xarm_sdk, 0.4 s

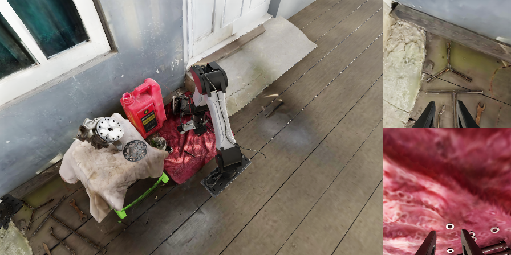R 289 -419 23, -1 -1 -100, 88 -48 0, 32. L 448 408 181, 45 17 -88, 35 -94 -1, 29. Camera -120 -17 1014, 39 -34 -85, -66 -75 -1
right.set_servo_cartesian([288.8, -419.5, 23.4, -179.9, 0.4, 61.1])
right.set_gripper_position(299)
left.set_servo_cartesian([448.4, 408.1, 180.6, -179.5, -28.8, 20.0])
left.set_gripper_position(267)

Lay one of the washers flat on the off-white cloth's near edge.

right.set_servo_cartesian([289.6, -419.6, 14.3, -180.1, 0.4, 60.6])
right.set_gripper_position(296)
left.set_gripper_position(277)
